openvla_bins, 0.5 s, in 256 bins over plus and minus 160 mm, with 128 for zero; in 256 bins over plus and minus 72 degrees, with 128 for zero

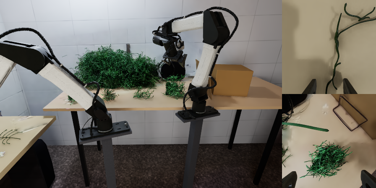R 216 -181 979, 41 55 73, 75 25 -61, 93. L -606 265 558, -38 88 30, -17 -38 91, 39. Camera 471, -1 -93 -38

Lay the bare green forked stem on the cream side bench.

128 128 128 128 128 128 255 135 55 100 128 128 127 146
